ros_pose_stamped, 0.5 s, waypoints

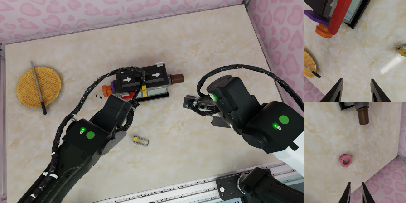R 275 -225 205, 49 -12 -86, 81 -29 50, 17. L 287 117 136, 33 6 -94, -79 -53 -31, 43. Camera 156 3 767, 27 -6 -96, -21 -98 0
right_pose: {position: {x: 0.2753, y: -0.2249, z: 0.2052}, orientation: {x: 0.786, y: 0.560, z: 0.171, w: 0.197}}
right_gripper: {position: 0.0169}
left_pose: {position: {x: 0.2867, y: 0.1165, z: 0.1356}, orientation: {x: -0.865, y: 0.471, z: -0.134, w: 0.109}}
left_gripper: {position: 0.0427}

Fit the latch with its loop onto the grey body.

right_pose: {position: {x: 0.2874, y: -0.2573, z: 0.2234}, orientation: {x: 0.840, y: 0.483, z: 0.190, w: 0.156}}
right_gripper: {position: 0.0159}
left_pose: {position: {x: 0.2583, y: 0.0797, z: 0.1114}, orientation: {x: -0.759, y: 0.639, z: -0.054, w: 0.111}}
left_gripper: {position: 0.0415}
